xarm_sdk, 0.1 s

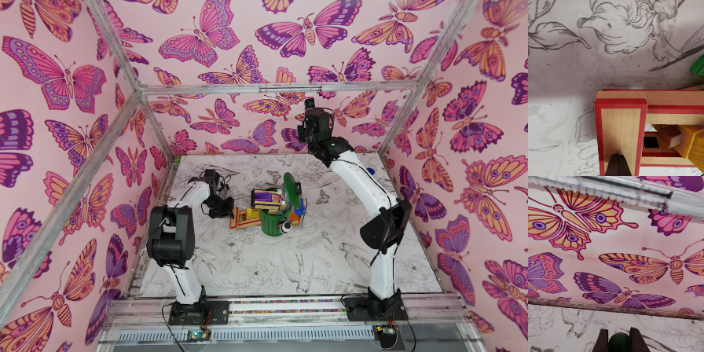R 563 -109 359, 94 -8 -32, -1 -98 21, 16. L 341 209 61, 0 -41 -91, -1 -91 41, 0. Camera -105 73 888, 62 0 -78, -2 -100 -1
right.set_servo_cartesian([563.0, -109.2, 358.5, 147.0, -67.6, 30.2])
right.set_gripper_position(149)
left.set_servo_cartesian([341.5, 209.3, 60.7, 155.5, -0.3, -0.5])
left.set_gripper_position(0)

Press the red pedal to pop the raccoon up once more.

right.set_servo_cartesian([547.3, -90.4, 382.7, 142.5, -70.2, 34.3])
right.set_gripper_position(127)
left.set_servo_cartesian([338.9, 210.3, 56.7, 155.8, 0.7, -0.5])
